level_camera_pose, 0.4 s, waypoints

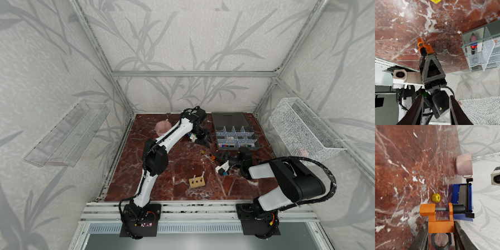R 175 738 332, -83 36 42, -20 -91 37, 29. L 129 635 367, 61 76 -22, 44 -9 89, 32. Camera 798, -1 77 63, 100 1 0
R544685333417536542480409537029 L532659342561576478544491589032

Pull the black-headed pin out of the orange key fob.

R544673337414508550493400503000 L533660339561573470542502591032
